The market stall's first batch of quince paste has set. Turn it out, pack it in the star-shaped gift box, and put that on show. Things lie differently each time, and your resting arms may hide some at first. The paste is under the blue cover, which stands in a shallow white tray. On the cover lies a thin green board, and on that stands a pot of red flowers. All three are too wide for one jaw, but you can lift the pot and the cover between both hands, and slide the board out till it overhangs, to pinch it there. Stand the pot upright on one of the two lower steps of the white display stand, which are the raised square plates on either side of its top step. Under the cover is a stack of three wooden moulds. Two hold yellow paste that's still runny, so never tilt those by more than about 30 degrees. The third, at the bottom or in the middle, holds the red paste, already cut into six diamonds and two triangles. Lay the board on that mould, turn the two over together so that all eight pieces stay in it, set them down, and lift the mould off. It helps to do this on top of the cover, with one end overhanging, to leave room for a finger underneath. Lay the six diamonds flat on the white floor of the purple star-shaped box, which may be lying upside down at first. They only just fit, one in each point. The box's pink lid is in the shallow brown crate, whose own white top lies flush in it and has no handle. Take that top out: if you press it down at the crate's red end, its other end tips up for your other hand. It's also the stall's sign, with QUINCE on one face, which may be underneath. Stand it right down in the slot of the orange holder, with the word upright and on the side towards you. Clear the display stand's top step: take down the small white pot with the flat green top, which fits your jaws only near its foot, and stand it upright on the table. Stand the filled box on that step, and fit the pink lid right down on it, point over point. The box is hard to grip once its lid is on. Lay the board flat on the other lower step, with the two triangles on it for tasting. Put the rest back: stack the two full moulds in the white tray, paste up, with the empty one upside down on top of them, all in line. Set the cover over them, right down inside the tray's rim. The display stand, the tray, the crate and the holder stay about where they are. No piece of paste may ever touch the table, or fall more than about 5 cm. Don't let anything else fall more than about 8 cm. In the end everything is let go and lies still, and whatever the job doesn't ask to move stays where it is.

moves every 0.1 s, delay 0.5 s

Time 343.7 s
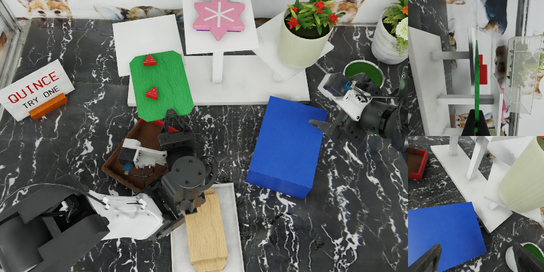C563 R554666348445557561554469578087 L475671346476502597502400503003

L494489527504502498497
L497491524503503498497
L499490521504503498497
L497490519504502498497
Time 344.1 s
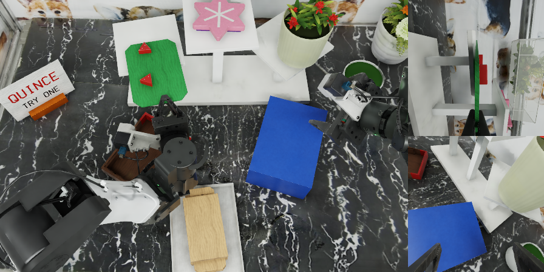C563 R554666348445557561554469578087 L472671356477503597502400503003

L498491516503502498497
L499491515503501499497
L500491511503501499497
L501493509503501499497
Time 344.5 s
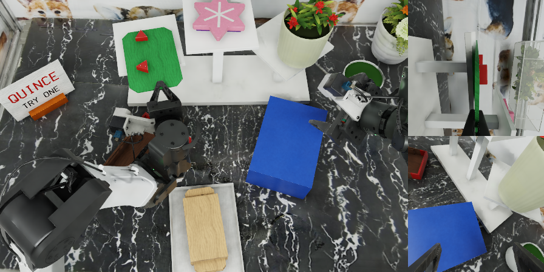C563 R554666348445557561554469578087 L469672364478502597501400503003

L501495507503501499497
L501496508503501499497
L501499506503500499497
L501501504
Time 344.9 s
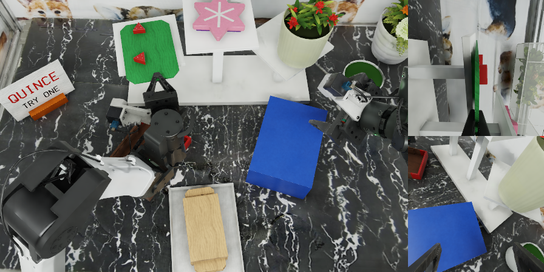C563 R554666348445557561554469578087 L467672369478502598500400502003

L501503502
L501502501
L501501501
hold
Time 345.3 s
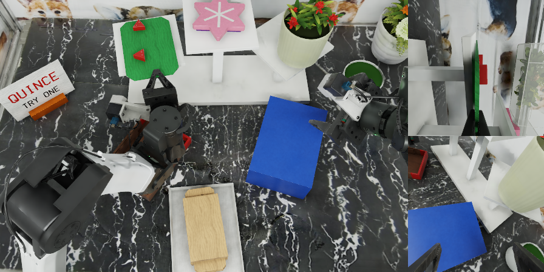C563 R554666348445557561554469578087 L466672371479502598500400502003

hold
hold
hold
hold
